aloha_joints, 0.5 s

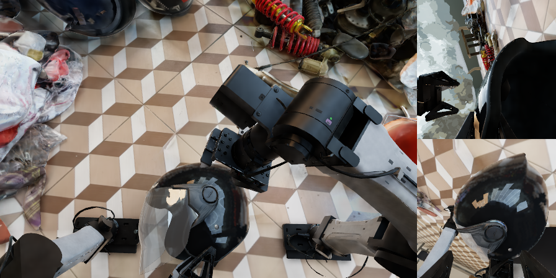R joints 54 95 111 -92 -21 77, 135 -16 288, -16 41 -90, -36 -87 -33, 79. L joints -127 98 68 -84 -78 -12, -20 7 214, 83 -52 -19, -4 27 -96, 26. Camera 54 4 725, 32 2 -95, 3 -100 -1
[-2.213, 1.707, 1.188, -1.467, -1.365, -0.213, 0.28, 0.951, 1.651, 1.938, -1.597, -0.372, 1.342, 0.84]

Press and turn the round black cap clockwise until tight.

[-2.210, 1.714, 1.180, -1.531, -1.382, -0.206, 0.35, 0.947, 1.646, 1.952, -1.610, -0.364, 1.330, 0.85]
